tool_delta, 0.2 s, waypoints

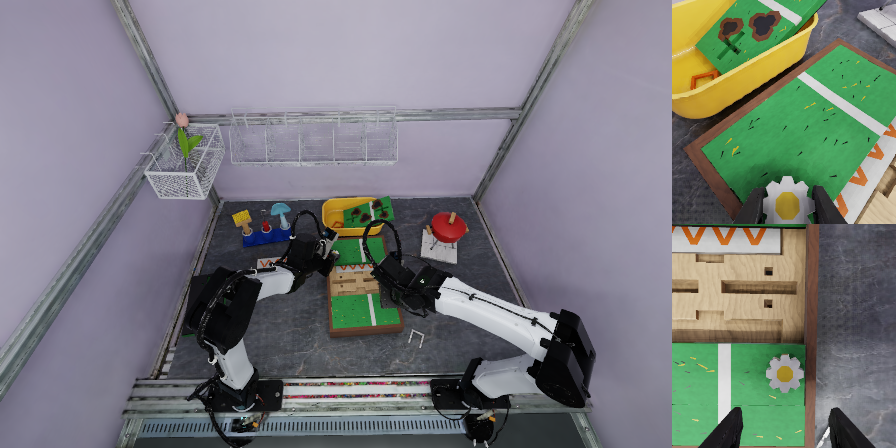R 162 752 353, -3 91 42, 100 0 7, 50. L -14 793 520, 56 54 62, 76 -4 -65, 30. Camera 877, -1 77 64, 100 1 0

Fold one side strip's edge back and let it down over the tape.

R501499499500500500499 L500499501500500499519
